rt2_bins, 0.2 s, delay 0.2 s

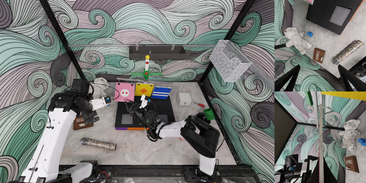R 336 123 253, 69 68 26, 25 12 -96, 5. L 267 297 258, 41 2 -91, -83 -39 -38, 96. Camera -55 59 792, 65 0 -76, 0 -100 0

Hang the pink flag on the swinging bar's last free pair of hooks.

0 128 128 128 128 128 128 255 128 128 128 128 128 128 0
